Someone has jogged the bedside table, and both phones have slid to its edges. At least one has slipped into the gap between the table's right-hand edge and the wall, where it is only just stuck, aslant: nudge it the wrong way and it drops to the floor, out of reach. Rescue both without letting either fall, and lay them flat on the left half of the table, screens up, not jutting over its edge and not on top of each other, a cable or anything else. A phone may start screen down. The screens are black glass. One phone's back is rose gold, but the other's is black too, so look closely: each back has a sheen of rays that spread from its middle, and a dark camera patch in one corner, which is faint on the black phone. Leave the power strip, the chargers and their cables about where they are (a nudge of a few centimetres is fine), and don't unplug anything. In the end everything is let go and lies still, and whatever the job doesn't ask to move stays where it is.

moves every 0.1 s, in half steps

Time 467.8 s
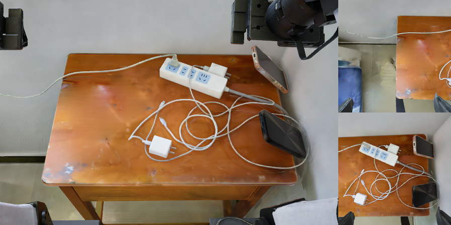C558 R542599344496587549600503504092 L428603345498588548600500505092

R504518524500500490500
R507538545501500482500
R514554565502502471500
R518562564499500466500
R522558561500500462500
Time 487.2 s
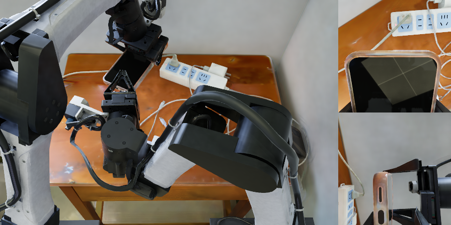C558 R484637351500500600490401500042 L488643374516597517588494453080

R505532443486502500500 L494498529504510499490
R515530463482504513500 L487506522505526503490
R519524481482506525500 L475516520505540505490
R527522492481510535500 L468522515505550507490
R527522494480512540500 L467530511503556508490
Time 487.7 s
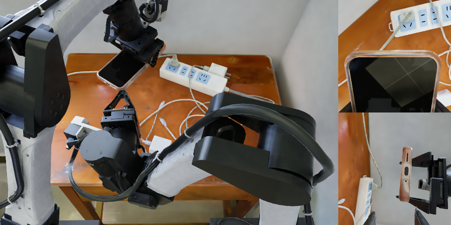C558 R485645344501516599486402516042 L485646377516598515579496439080

R531512493481516545500 L468538505503558508490
R531502493482518551500 L467548499501560508490
R539496492484522555500 L467550495499560508490
R545498493484526555500 L467546495499562506490
R560500493486532553500 L467544495501562504490
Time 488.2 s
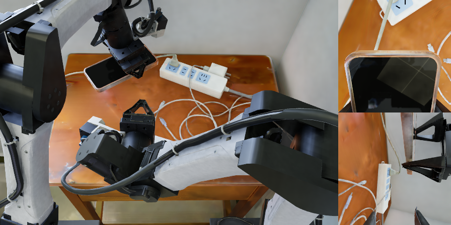C558 R495649340509532594500405532042 L480654377516598509554498416080

R569500491486536553500 L467544495500562502490
R548496499493528548500 L477532495500546502490
R551494502495532545513 L479532495500544500490
R568498498493536533513 L479532493502544500490
R569500500494534529507 L479532493500540500490
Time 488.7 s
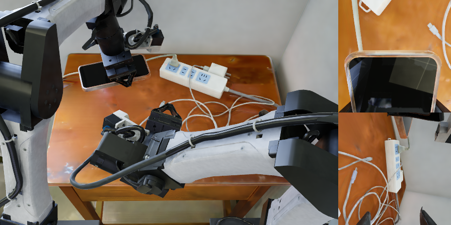C558 R508650337521543588521410539054 L476660376517598504529499404080

R567496500497538535500 L474540492500540500490
R576496494497540531500 L476548491500542498490
R568498496498536529500 L478546489498538498490
R568498494501540530500 L482556491498530498490
R579500490500542524500 L489564494500522498490
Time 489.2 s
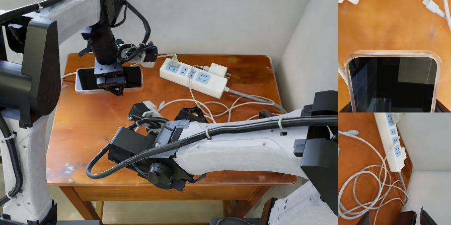C558 R522650333534549580538415536055 L473668376518598502510500401080

R568502492499538520500 L493560491498514498490
R567500490503540522500 L492540489496510499490
R578502484501544518500 L493518493498506498490
R565500486503538518500 L494506499
R566500482505540517500 L494504499
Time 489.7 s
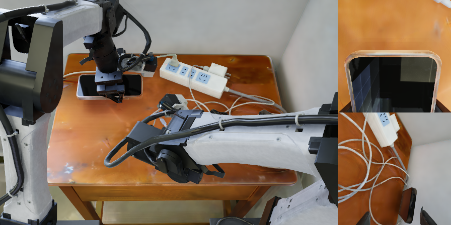C558 R534650330547554570552419528055 L473674375517598500506499400080

R577498474504544514500 L494504499
R567500478504538512500 L494504499
R565502478506538511500 L495504497
R569504475505536505500 L498504498
R573506475503536504500
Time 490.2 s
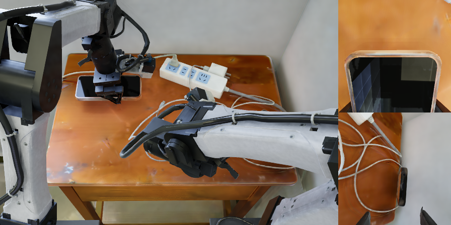C558 R545649326559557558562423512055 L472674375518598499505498400080

R556506479502526502500
R547514489502518500500
R542522496499512496500
R542524500497510494500
R538520500497506492500
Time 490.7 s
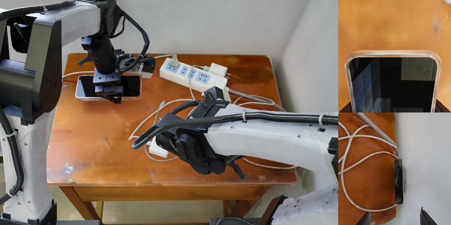C558 R551652325562558553567425503055 L472674375518598499505498400080

R536516499495504491500
R534514499494502489500
R534514499494502489500
R534512499496502488500
R532510497496500486500
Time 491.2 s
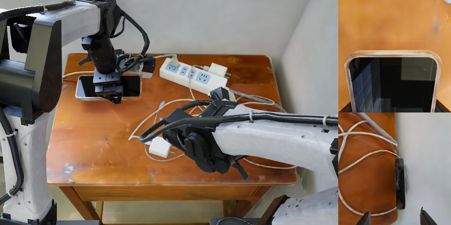C558 R553654326563559551567426502055 L472674375518598499505498400080

R528506496496500486500
R526502496496500486500
R524500496498500488500
R522500497498500488500
R521500495498500488500
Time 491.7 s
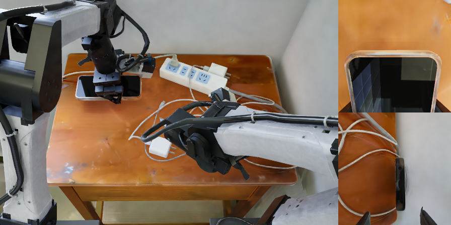C558 R554655326563558551566425503055 L472674375518598499505498400080

R521500495498502490500
R518500497499502492500
R512500498499500494500
R506500499
hold
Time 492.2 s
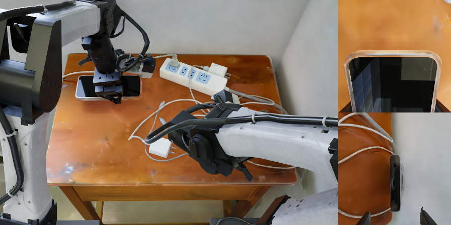C558 R557655326566556550563423504055 L472674375518598499505498400080

hold
hold
hold
L500504500500500500506
L500510498
L499512496
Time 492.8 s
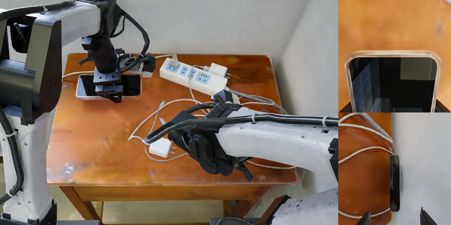C558 R557655326566556550563422504055 L472675375519598500505500400080

L499518492
L499520492
L499522492
L498522490
L499522492
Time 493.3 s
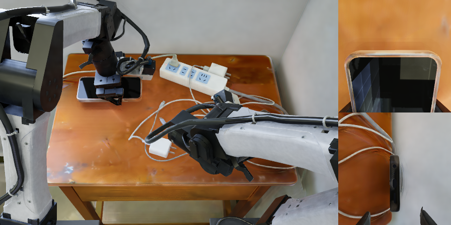C558 R557655326566556550563422504055 L472677375519598501505500400080

L499522492
L499522492
L498522490
L498520490
L498520490
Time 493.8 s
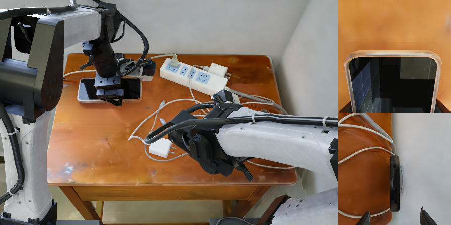C558 R557655326566556550563422504055 L472678376519598501505500400080

L500500500500500500500
hold
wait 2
R509508503 L500500500500500500514
R515516508 L500500500500500500513
R524520509 L500490498502500500508
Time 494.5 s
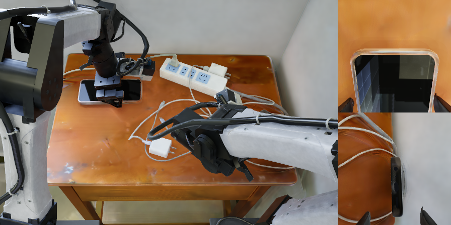C558 R557656327565557551565424501055 L472678376520598501505500400091

R526520510493496495500 L500480498504500499500
R528518510491496493500 L500470498506500499500
R528516510491494491500 L498460498510500498500
R528518512490494489500 L498440498510500498500
R528518512490494489500 L496426499510500498500
